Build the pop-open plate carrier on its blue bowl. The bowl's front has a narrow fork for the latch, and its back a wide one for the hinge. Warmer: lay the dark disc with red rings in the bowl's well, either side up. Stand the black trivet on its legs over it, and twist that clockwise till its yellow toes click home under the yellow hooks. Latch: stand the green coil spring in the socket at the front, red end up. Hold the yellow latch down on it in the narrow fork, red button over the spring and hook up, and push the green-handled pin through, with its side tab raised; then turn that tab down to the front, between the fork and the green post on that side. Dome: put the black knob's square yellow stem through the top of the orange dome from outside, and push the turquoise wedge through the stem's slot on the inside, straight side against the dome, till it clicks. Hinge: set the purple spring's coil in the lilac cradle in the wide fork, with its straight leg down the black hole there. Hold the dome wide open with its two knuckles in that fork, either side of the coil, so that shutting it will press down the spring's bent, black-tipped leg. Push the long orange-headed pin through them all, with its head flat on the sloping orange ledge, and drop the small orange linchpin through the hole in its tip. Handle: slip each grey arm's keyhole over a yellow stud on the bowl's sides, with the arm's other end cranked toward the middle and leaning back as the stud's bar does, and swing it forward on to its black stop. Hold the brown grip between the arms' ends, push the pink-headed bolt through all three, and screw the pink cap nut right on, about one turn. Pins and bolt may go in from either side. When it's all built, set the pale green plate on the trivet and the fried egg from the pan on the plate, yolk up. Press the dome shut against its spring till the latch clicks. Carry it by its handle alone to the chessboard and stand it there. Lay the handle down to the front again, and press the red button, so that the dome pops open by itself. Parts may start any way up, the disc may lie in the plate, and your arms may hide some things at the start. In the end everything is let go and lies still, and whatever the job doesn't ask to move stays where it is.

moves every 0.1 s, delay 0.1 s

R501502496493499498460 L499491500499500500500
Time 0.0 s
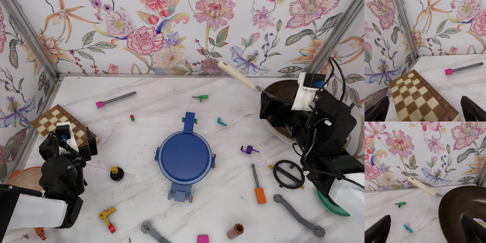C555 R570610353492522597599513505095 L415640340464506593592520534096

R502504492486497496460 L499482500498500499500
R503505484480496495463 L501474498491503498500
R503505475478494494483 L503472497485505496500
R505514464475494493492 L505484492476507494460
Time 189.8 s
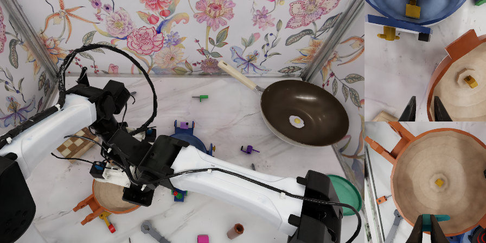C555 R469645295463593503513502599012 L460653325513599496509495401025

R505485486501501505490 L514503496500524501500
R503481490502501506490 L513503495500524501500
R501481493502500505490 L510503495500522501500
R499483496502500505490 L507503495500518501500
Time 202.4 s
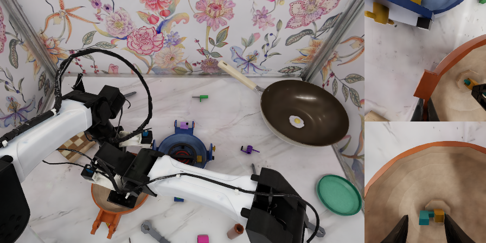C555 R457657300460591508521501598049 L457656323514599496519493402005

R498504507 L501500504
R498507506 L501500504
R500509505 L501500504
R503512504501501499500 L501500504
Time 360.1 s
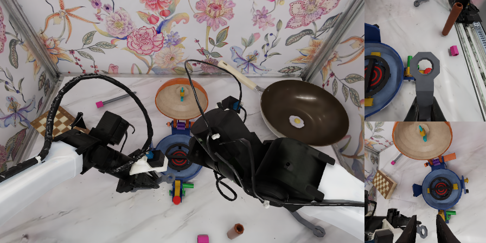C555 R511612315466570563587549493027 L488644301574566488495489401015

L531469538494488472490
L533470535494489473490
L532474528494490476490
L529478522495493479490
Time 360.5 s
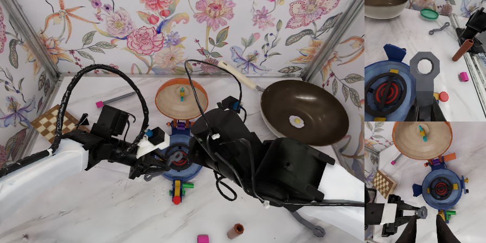C555 R511612315466570563587549493027 L496639313589545497507480402015

L526479517496493481490
L523480514498494482490
L519481511499494483490
L516481510500495485490
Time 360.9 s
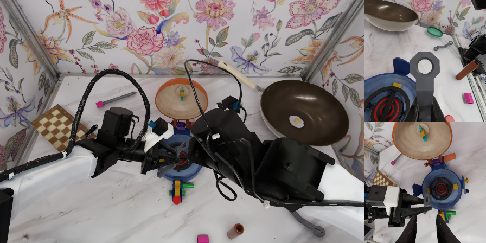C555 R511612315466570563587549493027 L502638317594533502512471405015

L513481509502497487490
L512481508502496487490
L511483507501495486490
L511486505500494485490
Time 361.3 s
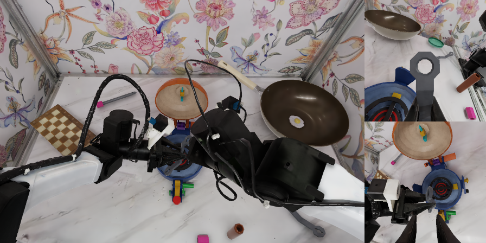C555 R511612315466570563587549493027 L505637319597524505513466407015

L510485506501493486490
L508482506503494489490
L505479506505496492490
L503481505506497494490
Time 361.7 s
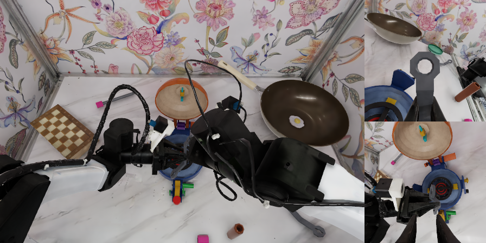C555 R511612315466570563587549493027 L507637320598516509515461409015

L502485504506498496490
L501487503506499496490
L501488503506499497490
L501490502505499497490
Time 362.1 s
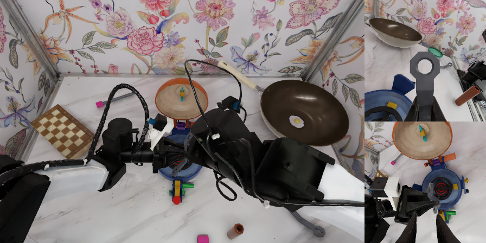C555 R511612315466570563587549493027 L507635321598514510515462409015

L501492501504499498490
L501495500
L500497499
hold
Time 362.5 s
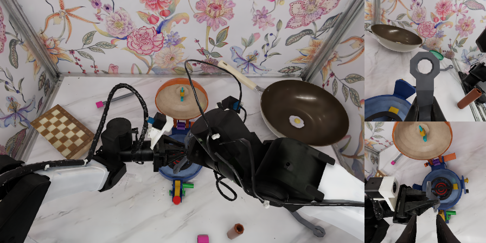C555 R511612315466570563587549493027 L507633321599512511515465408015

hold
hold
hold
hold
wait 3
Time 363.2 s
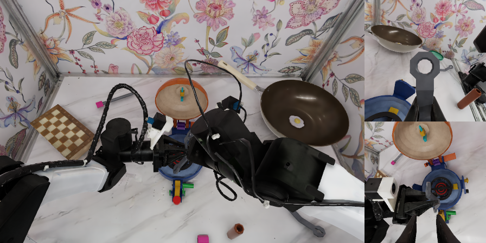C555 R511612315466570563587549493027 L507633321599512511515465407015

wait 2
R492500508501499505500
R485499515503498510500
R483508522502499511500
R486519525501500508500
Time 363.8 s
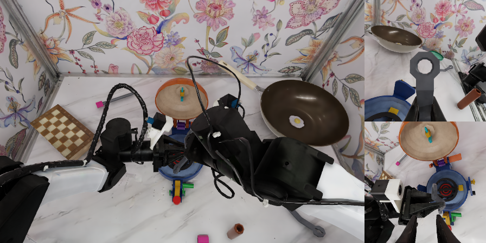C555 R508611317460566564583555495027 L507633321599512511515466407015

R491520519500500504500
R493520515499500503500
R495516513
R497518513499501501500
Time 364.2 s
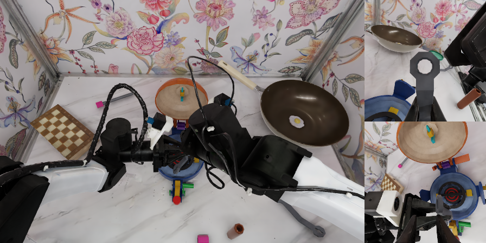C555 R505616323458565564581558494027 L507633321599512511515465407015

R499517509
R500517506
R502517506498501498500
R503518506498501497500
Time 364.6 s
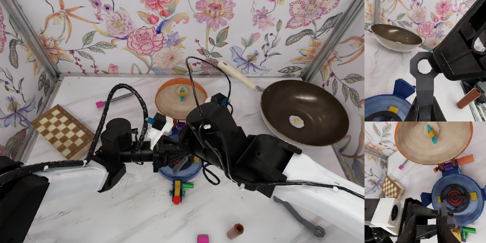C555 R504618325458564564581559494027 L507633321599513511515465408015

R504520506497501496500
R506518504497501496500
R508519503496501495500 L501498500
R509522503496502495500 L501498500
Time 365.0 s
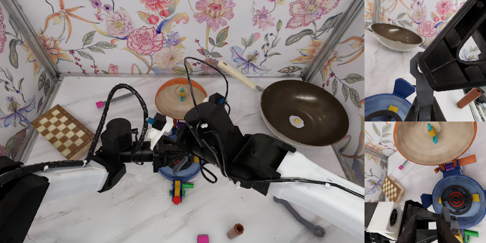C555 R503619326458564564580559494027 L507634321598513511515464408015

R509523503496502494500 L501498501
R510522502496502494500 L500497501
R510521501496502494500 L501497500
R511521500496502494500 L501497500
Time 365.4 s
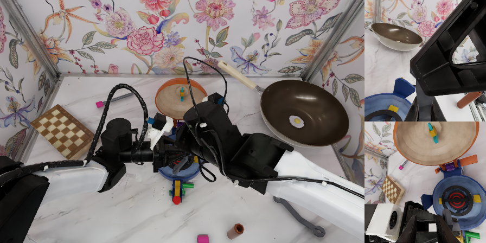C555 R502620327457564564580559495027 L507634321598513512516464408015

R511520500496502494500 L501497500
R511520500496502494500 L500497500
R511520500495502494500 L500497500
R511520499495502494500 L501497500
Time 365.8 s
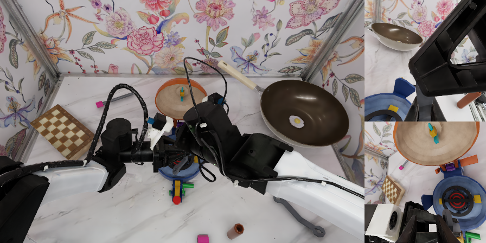C555 R502620327457563564580560495028 L507634321598513512516463408015

R511518499495502494500 L501497500
R510517498496502494500 L501496500503501499490
R509514498497502495500 L500494500503501498490
R509512498497502495500 L500494500503501498490
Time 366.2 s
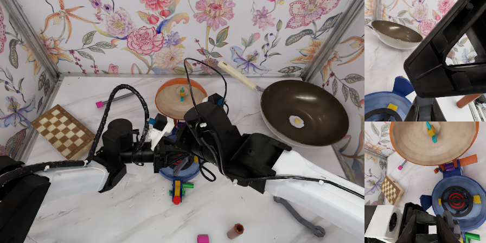C555 R503622327457564564580559494027 L507635321598515511516462409015

R508511498497502495500 L500493500504501498490
R508511498497502495500 L500492500504501498490
R508511498497502495500 L500492500504501498490
R508511498497502495500 L500493500504501498490
R508511498497502495500 L500493500504501498490
R508511498497502495500 L500493500504501498490
R508511498497502495500 L500493500503501498490
R508511498497502495500 L500493500503501498490
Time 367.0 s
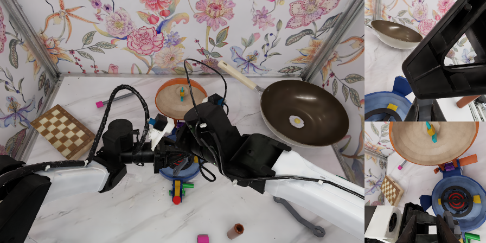C555 R503621327457564564580560494027 L507635321598514512516462409015

R509511498497502495500 L500494500503501499490
R509512497496502495500 L500495500
R509512497496502495500 L500495500
R509512497496502494500 L500495500
R509512497496502494500 L500496500
R510512497496502494500 L500496500
R510513498496502494500 L501496500
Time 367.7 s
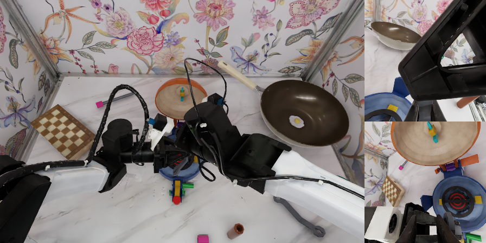C555 R502621327457563564580560495027 L507634321598514511516463408015

R510513498497502494500 L501496500
R510513498497502494500 L501496500
R510513498497502494500 L501496500
R510513498497502494500 L501496500
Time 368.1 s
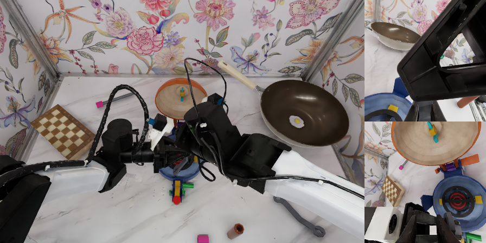C555 R502621327456563564580560495027 L507634321598514511515464408015

R510513498497502494500 L501496500
R510513498497502494500 L501497500
R504506496498501498500 L501497500
R498498495499499501500 L501497500
R503498490498500499500 L501497500
R509498485497500497500 L500498501
R510499485497501497500
R513499483496501496500 L500500503
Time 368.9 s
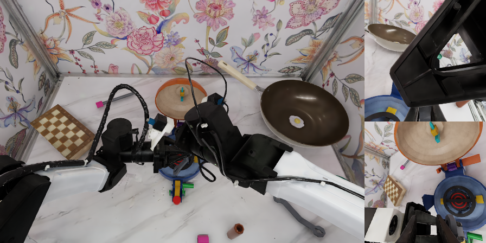C555 R502619326455562564579561496027 L508633319599512508512466407015

R514500483496502495500 L499503504497497501490
R515501483496502494500 L498506506497496501490
R515502485496502495500 L497507507496496501490
R516502485496502494500 L496507509496495502490
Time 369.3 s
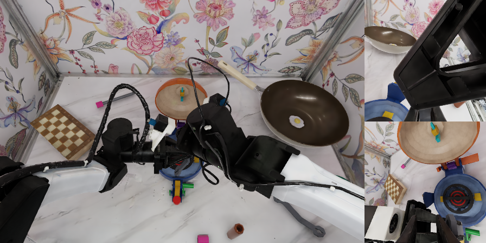C555 R503618325455563564579561496027 L508632318599511506509467406015

R518503484495503493500 L496508509496495502490
R520503483495503493500 L496508508496495502490
R520503484495503493500 L496508508496495502490
R519503486496503493500 L496508507496495502490
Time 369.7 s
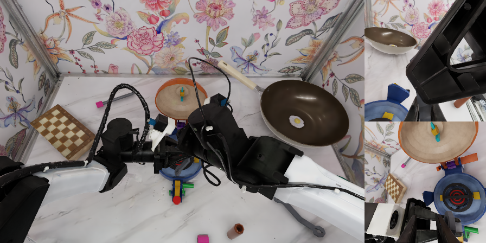C555 R504617323455563564580560496027 L508631319599510507510468406015

R516503488496503494500 L497508506496496502490
R514503489496503495500 L497508504496497502490
R513503489496503495500 L497507502496499502490
R513502489497503495500 L497507502496499502490
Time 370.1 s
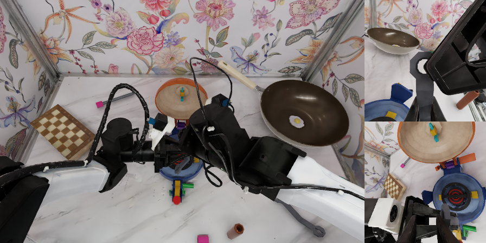C555 R504617323456563563580560496027 L508631320599511509512468406015

R513502489497503495500 L498507501496499501490
R513502490497503495500 L499506501497499501490
R513502490497503495500 L500505500
R513502490497503495500 L499505500
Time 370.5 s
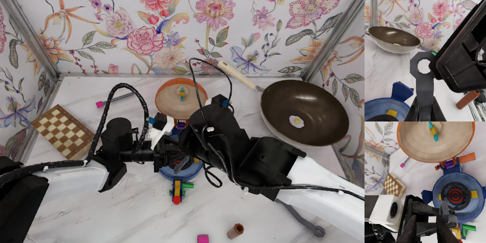C555 R504618323456564563580560496027 L508632320599511510513466407015

R513502490497503495500 L499505500
R513502491497503495500 L500505500
R513502491497503495500 L500504499
R513501491497503495500 L500504499
R513501491497503495500 L500504499
R513501491497503495500 L500504499
R513501491497503495500 L500504499
R513501491497503496500 L500504499
R513501491497503496500 L500504499
R513501491497503496500 L500503499
R513501491497503496500 L500503499
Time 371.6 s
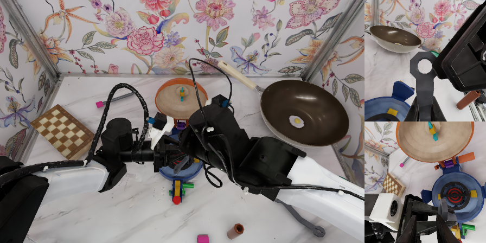C555 R504618323456564563580559496027 L508632320599512511514466407015

R512501491497503496500 L500502498
R512500491498503496500 L500502498
R512500492498503496500
R512499492498503496500
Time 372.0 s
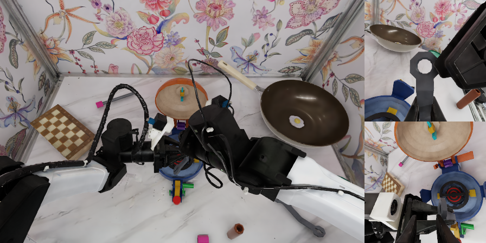C555 R505618322457565562581559495027 L507633320599512511514465408015

R512499493498503497500
R511498494499503497500
R511498494499503497500
R511498494499503497500
R511498494499503497500
R511498494499503497500
R511498494499502497500
R511498494499502497500
R511498494499502497500
R511499494499502497500
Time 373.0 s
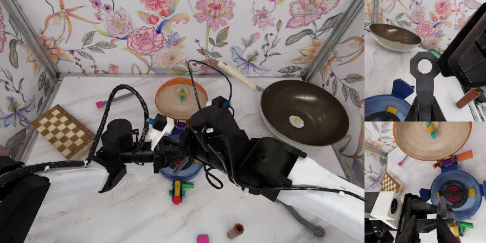C555 R505618322457565562581558495027 L507633320599513511514465408015

R509499496499503497500
R492484501503499506500 L505503494498503501490
R481474505507497511500 L506506491496504502490
R479472507507497513500 L505506492496503502490
